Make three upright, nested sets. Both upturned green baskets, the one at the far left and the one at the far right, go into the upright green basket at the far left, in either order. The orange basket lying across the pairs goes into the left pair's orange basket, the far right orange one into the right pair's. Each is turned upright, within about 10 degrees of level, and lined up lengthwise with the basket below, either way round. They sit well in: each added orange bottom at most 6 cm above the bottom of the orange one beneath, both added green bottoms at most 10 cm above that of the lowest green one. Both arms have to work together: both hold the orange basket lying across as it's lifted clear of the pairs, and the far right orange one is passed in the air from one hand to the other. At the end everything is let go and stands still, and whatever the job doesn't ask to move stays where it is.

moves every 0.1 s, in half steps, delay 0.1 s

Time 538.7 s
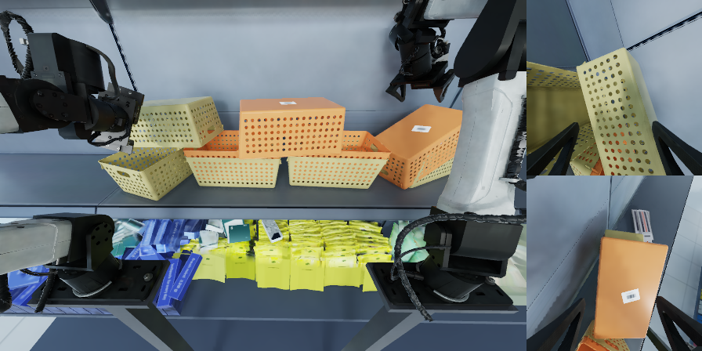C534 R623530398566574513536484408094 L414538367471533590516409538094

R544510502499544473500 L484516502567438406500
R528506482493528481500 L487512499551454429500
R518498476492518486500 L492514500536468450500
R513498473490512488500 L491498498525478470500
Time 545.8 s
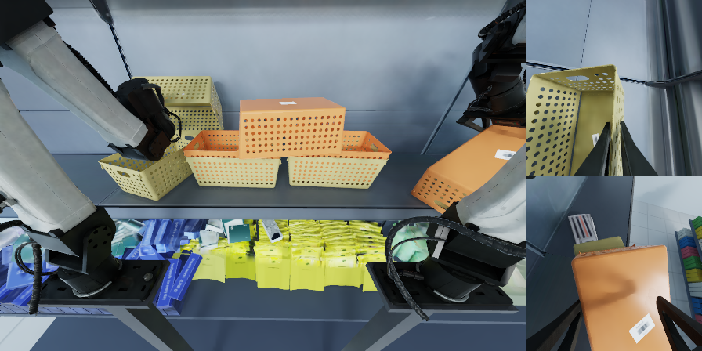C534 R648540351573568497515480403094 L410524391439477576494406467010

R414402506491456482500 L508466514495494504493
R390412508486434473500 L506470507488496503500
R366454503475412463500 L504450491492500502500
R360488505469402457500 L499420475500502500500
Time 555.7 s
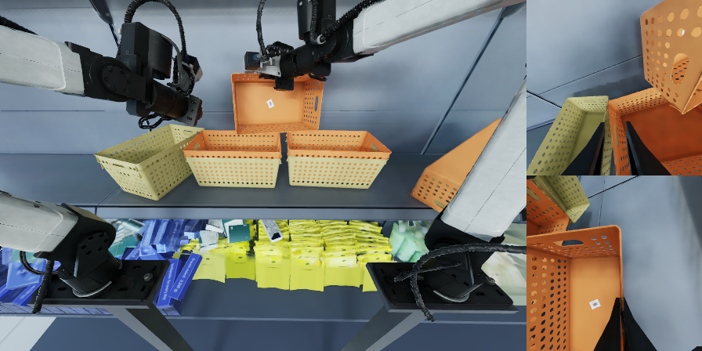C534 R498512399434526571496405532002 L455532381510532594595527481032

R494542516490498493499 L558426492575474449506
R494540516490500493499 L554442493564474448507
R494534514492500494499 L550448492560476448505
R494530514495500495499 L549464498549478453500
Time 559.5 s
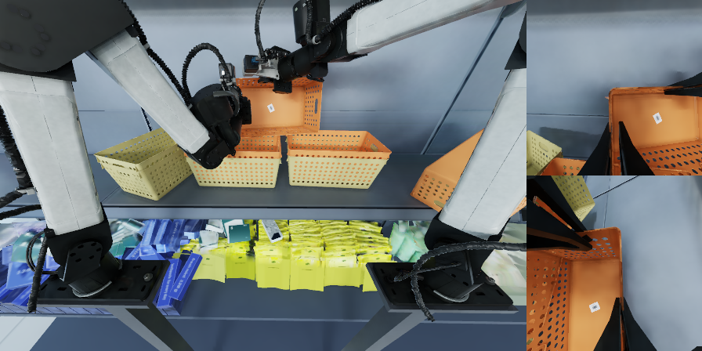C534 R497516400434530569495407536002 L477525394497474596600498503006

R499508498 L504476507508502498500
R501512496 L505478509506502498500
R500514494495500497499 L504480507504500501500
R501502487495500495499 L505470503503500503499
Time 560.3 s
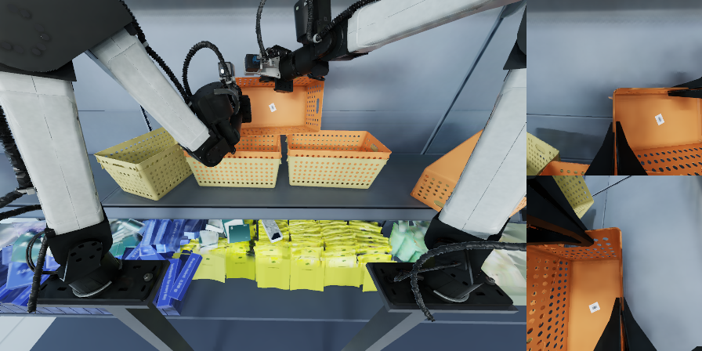C534 R498514401435531569495407536002 L478522395498475597600498501002

R495410468500498500499 L495402474506498500498
R495428468501498502499 L493420475506496500498
R496444470 L493436477506496500499
R496460472 L494452479506496498499
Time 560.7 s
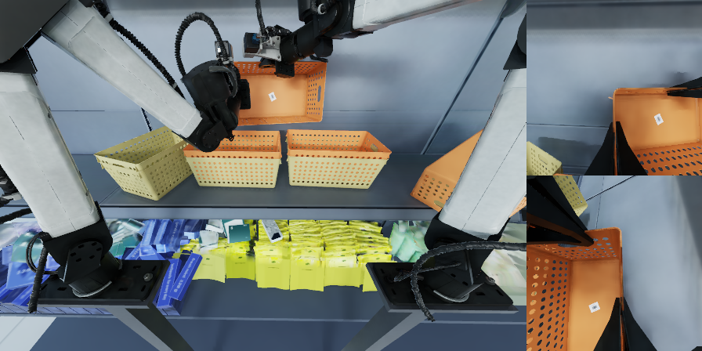C534 R498506401434530569495407535002 L478514394498474596600498501002

R497464474 L495456481506496498499
R497464474 L495456481506496498499
R497464474 L495456481506496498499
R497464474 L495456481506496498499
R497464474 L495456481506498498499
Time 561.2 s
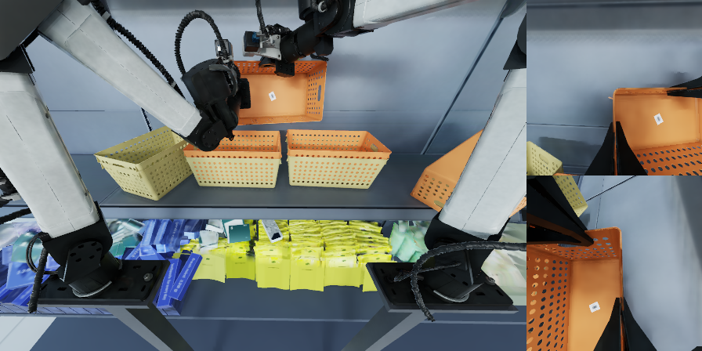C534 R498505400434531569494407536002 L478514394498474597600497502002

R495466476 L493460483506498500499
R498476480 L497468488506500500499
R502486485 L500480494
R504498491 L501490498
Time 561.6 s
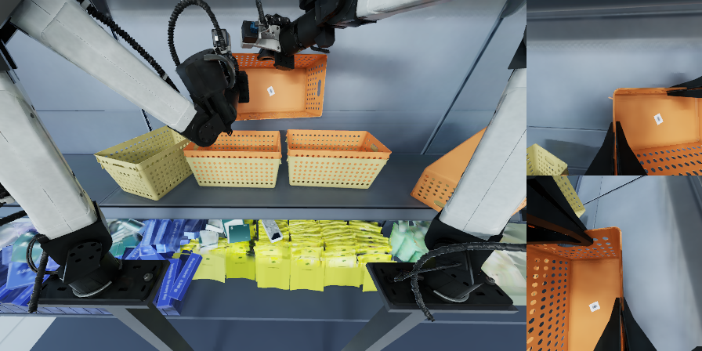C534 R497501398434529569495406534002 L477509392497472596600498503002

R500504494 L500496500
R498504494
R498504494
R498504494
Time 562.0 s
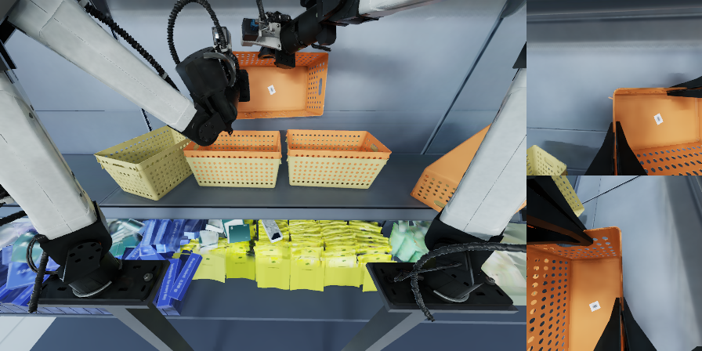C534 R497501398434529570495406534002 L477509392497472596600498502002

R498504494
R498504494
R498504494
R498504494
R499504496
R499504496
R499504498
R498504499
R498504499
R499504496
R500504494500498500525
R504504491500498500525
R520496474503496503518
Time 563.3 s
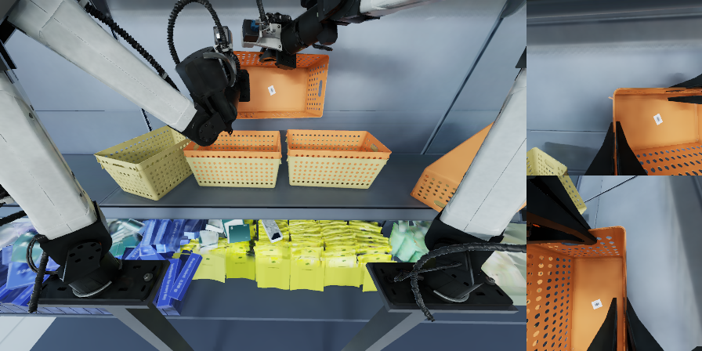C534 R498503397436532569494407537017 L478509391498472596600501502002

R534476459508496506500 L498500501501500489499
R550474442506492513515 L495506504497500490499
R556474432502488520514 L484514509493494490499
R590484437490492532515 L477528513482492495499
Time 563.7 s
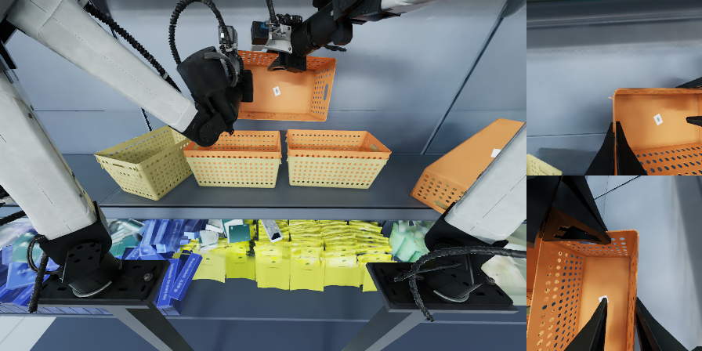C534 R505504390436534569493408539038 L481509390504471595600504497002

R620492439479496543508 L468540513470492498499
R648480456472510556505 L458540506456496500499
R658438472482520568500 L460548497445504505499
R656412478488526574500 L457558496435510506499
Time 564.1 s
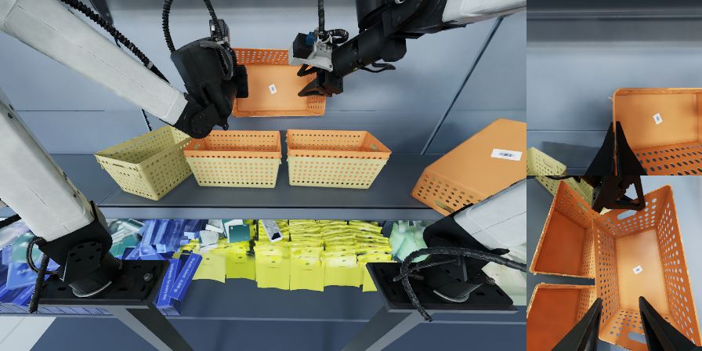C534 R527516377435544562504421561049 L476507391501477597600498498002

R654412479490528574500 L458570498429514508499
R652420479489532572506 L460588497419520508499
R654428479491534571506 L460604493413524508499
R657436476495538570507 L458616485402526507499
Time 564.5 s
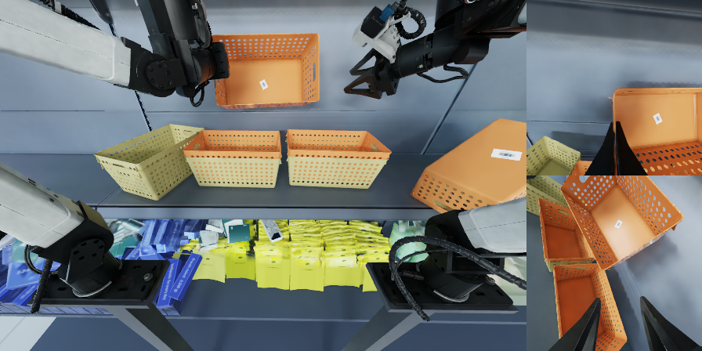C534 R559514372441536572549445567055 L465501390507500600599491493002

R661438475498540567505 L456622475395526503499
R662442470502544564507 L448632465386524501499
R666444469505546561500 L440640451377522500499
R668452462506548559506 L435648456377516506499
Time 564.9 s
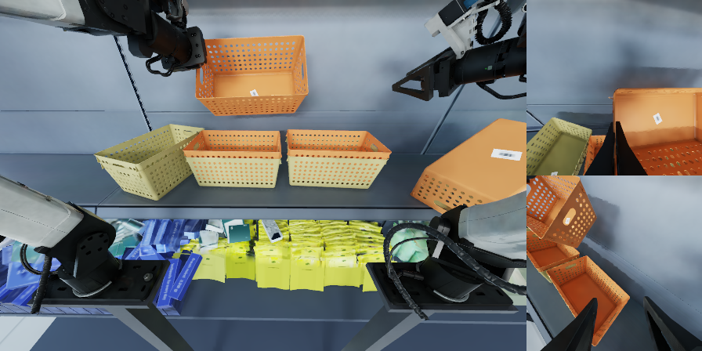C534 R584513368454528584581474553062 L456502391515529594598485489002

R672458461508548556500 L435656462377510512499
R677468458508550552507 L456652471395508518499
R682476452510552549505 L473636470414510518499
R683474442512554540506 L491608461436510516499
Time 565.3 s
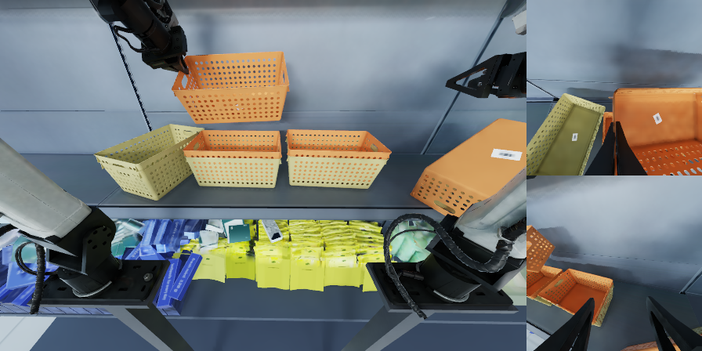C534 R615515358479521595597516518071 L445512394515566574598483495002

R685472435516556533500 L497584461453510511499
R682470425518556526507 L495570462463506508499
R682468415520556519505 L497566468467506507499
R671480406523552521507 L496564470469504509499
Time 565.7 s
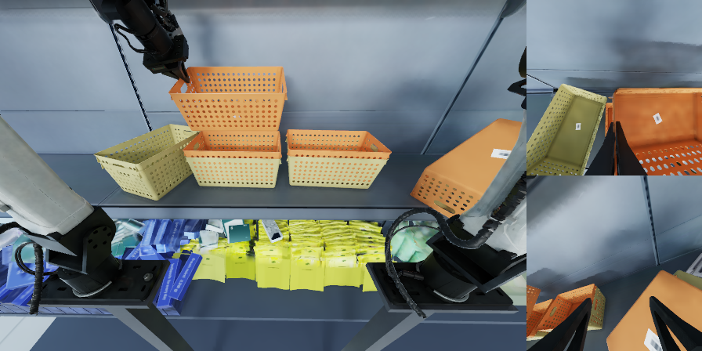C534 R641519346506519598587547486079 L445514393516572568599485493002

R662492398526550524505 L496562472471504508499
R636520401530546539508 L495558474473502508499
R617540406533544551506 L495548476476502505499
R585560420536538560507 L496534478482502503499
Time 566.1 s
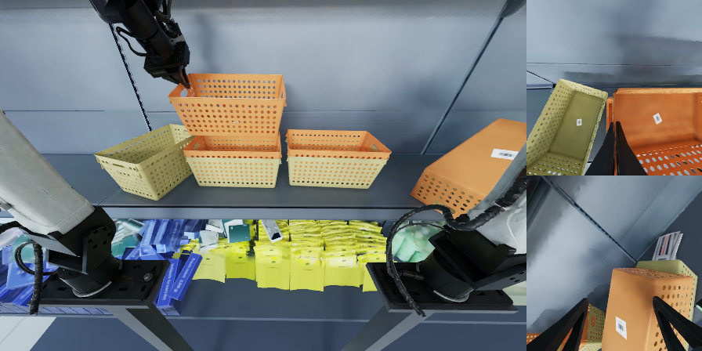C534 R659528333525517595561573470087 L445518392515576563599486493002

R565570428537534564505 L498522484488500501499
R541584432538532560500 L497514490494500502499
R525594435537532558500 L498508494
R505602438535530550500 L499506498
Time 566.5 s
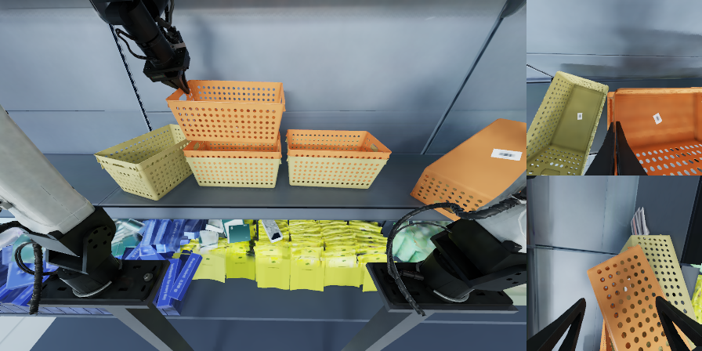C534 R663551324535519592506597478092 L445521390514580559599487493002

R493598440532526541500 L499506498
R479588450533520534500 L499506498
R470582459532516532500 L499504498
R478546473525510516500
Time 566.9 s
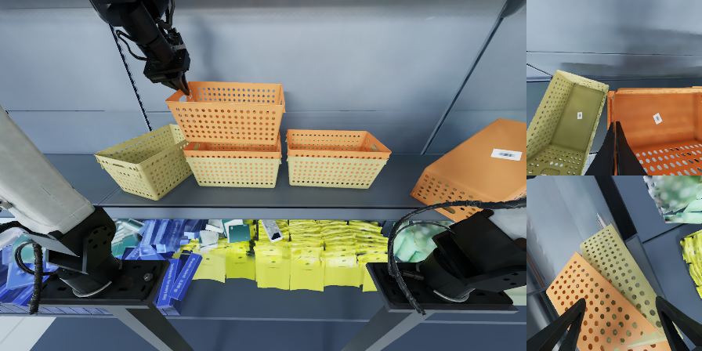C534 R653580318539521590451587502092 L445522389514580558599487493002

R489516482516506499500
R514482484506502477500
R526468480501500466500
R529466479498500463500
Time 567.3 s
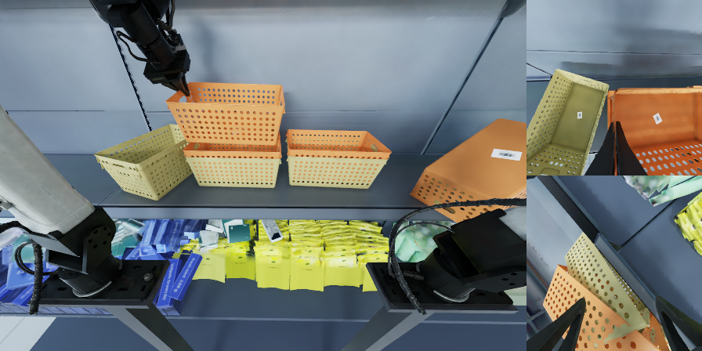C534 R648587318538520590438578509092 L445522389514580558599487493002

R531466479498502463500 L500496500
R531468479498502463500 L500496500
R531468479498502463500 L501496502
R528470482496502466500 L501494502
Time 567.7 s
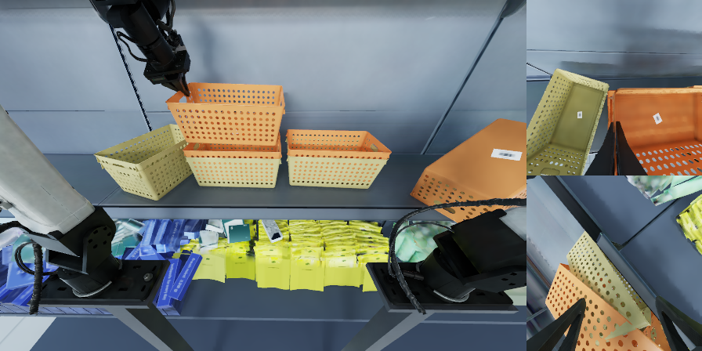C534 R649586317539518590439578511092 L445523389514581557599487493002

R526474488495500468500 L501494502
R523476493494500471500 L501494502
R521480494493500475500 L501494502
R519484495493500477500 L501494502
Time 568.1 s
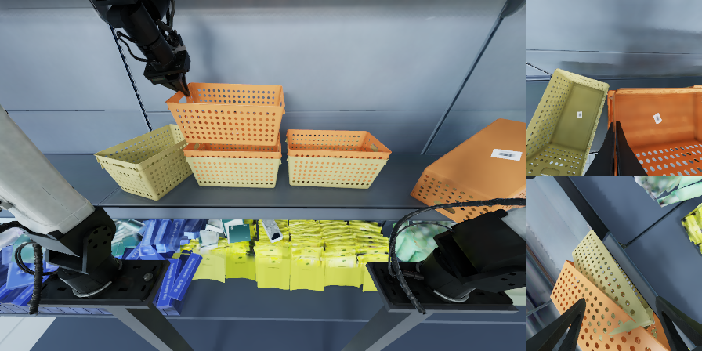C534 R650584316540515590444582511092 L445523389514581557599487493002

R515486496495500481500 L501494502
R512490497496500485500 L501494502
R508494498497500490500 L501496502
R504498499498500494500 L501496502
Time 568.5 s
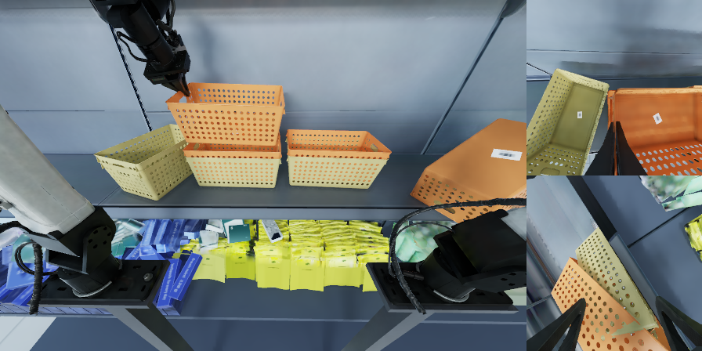C534 R652583315541514590449586510092 L445523389514581557599487493002

L499496502
L499496502
L499496502
L500496500
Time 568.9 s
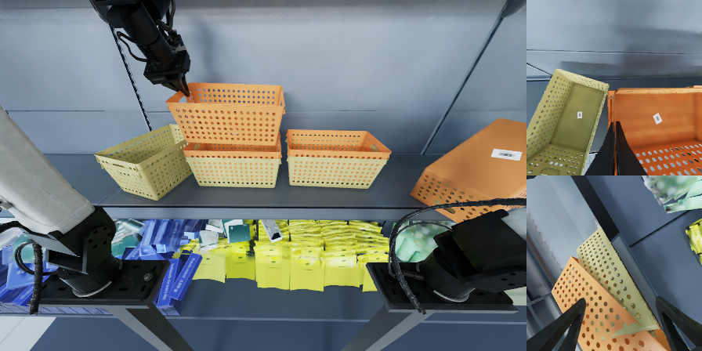C534 R652582315541513590451587509092 L445523389514581558599487493002

L500496500
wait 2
R505498505 L502504506503500497499
R512496511499500498500 L504512513507502496499
R516496520502496499500 L505534511505502495499
R520498527 L504554507502502493499
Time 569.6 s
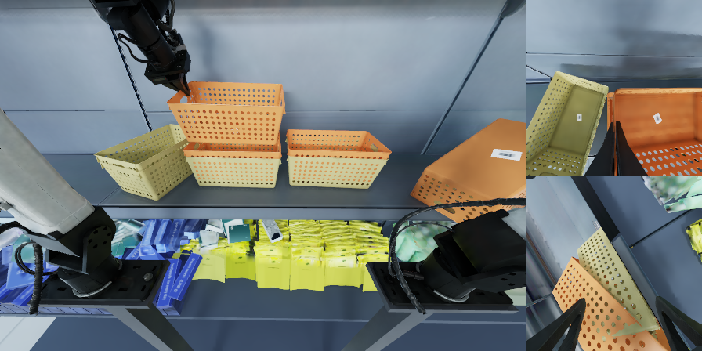C534 R653582315541513590451586510092 L445523390515579560599487493002

R524500539502494501500 L502574499490502494499
R525500543502494501500 L503580495482504495499
R530504546503494503500 L506574515479504493499
R535504548503496503500 L510578535477504494499
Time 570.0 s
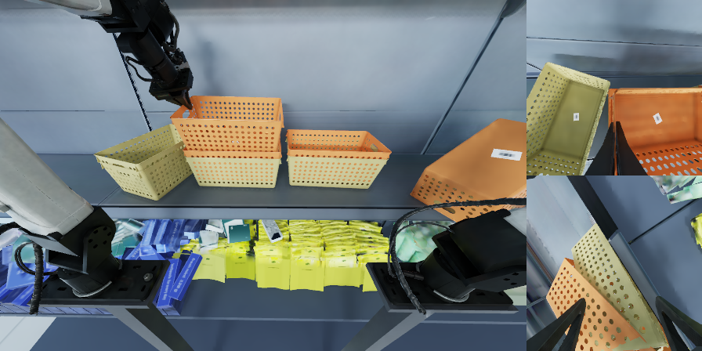C534 R655583322534510593448585510092 L444533389515581556599486494002

R533506549504496505500 L510590537480504495499
R531508549502496506500 L510590528484502496499
R524504535 L509568510489502497499
R520502519 L505562496489502497499
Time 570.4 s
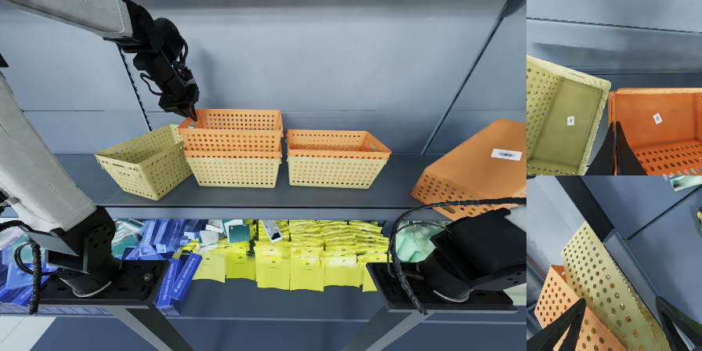C534 R657585329528509596445583508092 L445542393515585551599485494002

R513494509496506495500 L503552497489502497499
R508488506495506491500 L503544497489502497499
R502466508495506481500 L502534493487502498522
R496444509492504471500 L503532489485502498522
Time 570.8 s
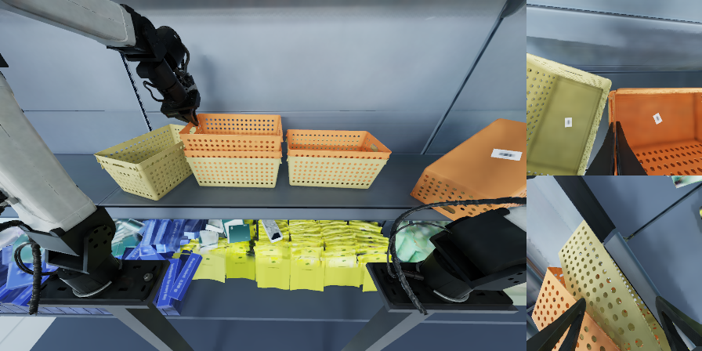C534 R658584330527509596445583508092 L445546393516585551599485494005

R491422511490504457500 L497518474483502499515
R491412513487504446500 L490502457479502500500
R488426516485504446492 L487480456484500501500
R483438521485504448492 L486456458489500499500
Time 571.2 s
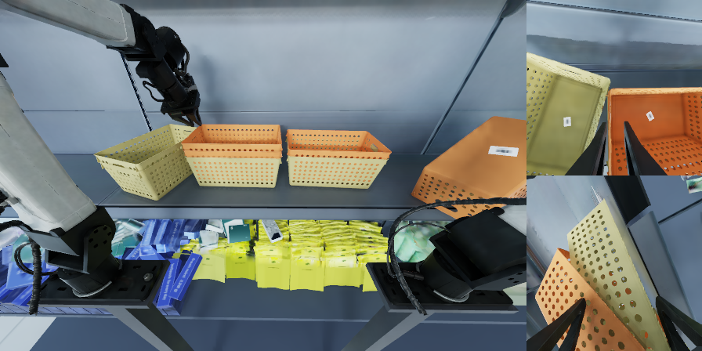C534 R656574331528507596460592505091 L445545392516586549599484494023

R481448522486504450485 L491460467494502500500
R479450523486504450489 L492478473492502500500
R487460518488506460484 L495506474485502500500
R493468512492506471489 L495518476484502501500
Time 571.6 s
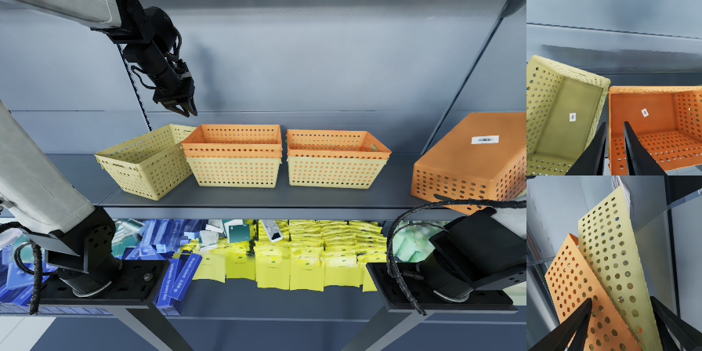C534 R651565334526505596484599499070 L444537390517584552599484494023

R500484506493508483492 L496518478484502501500
R503490503495508489500 L495518481485502500500
R503490503495508491500 L495516483488502501500
R503492503496508493500 L499514488490502501500
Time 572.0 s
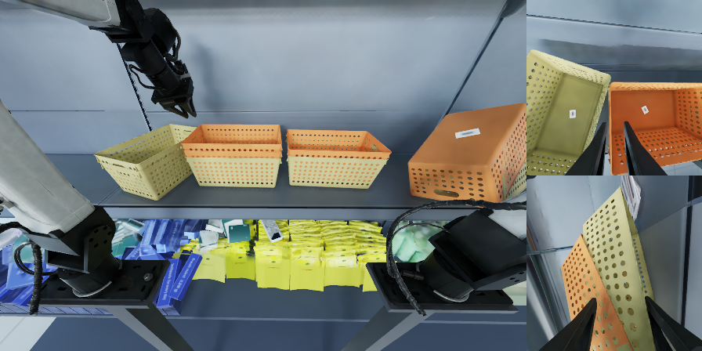C534 R651564335526505596489599498063 L443538389517585549598483495023

R503490503496508493500 L500512492492502502500
R503490503496508495500 L501510498
R505492503496506495500 L500510500
R505498503499504496500 L501508502
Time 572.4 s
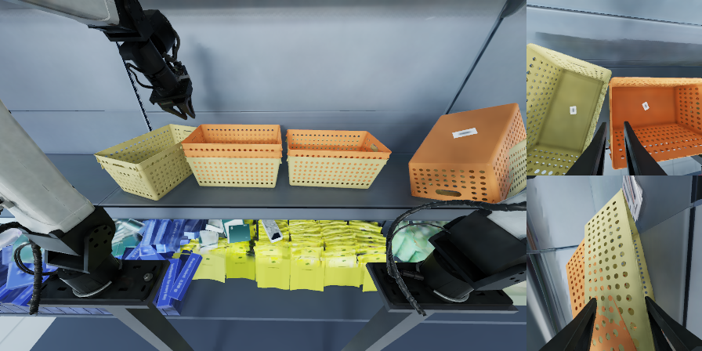C534 R650563335528506596491600497063 L443539387517587547598484494023

R504502501 L501506502
hold
hold
hold
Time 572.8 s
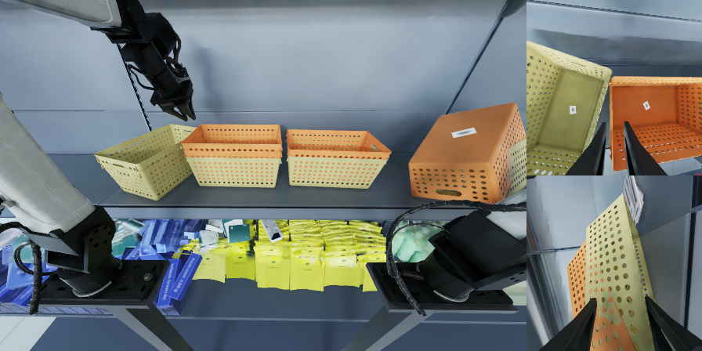C534 R651563335530506595492600496063 L443540387517587546599484494023

hold
R503498510499502490500
R508494521496504480500
R503496532497502482492
R500498537498500486492
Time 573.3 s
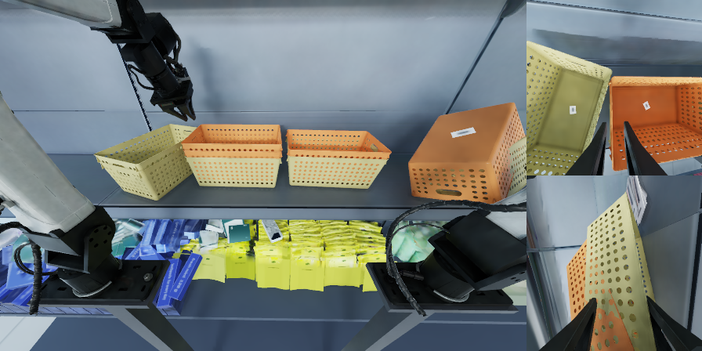C534 R651562337530505595496600496061 L443540387517587546599484494023

R502502529498502492485
R505504517499504496488
R504498515499506498477
R502492520499506502482
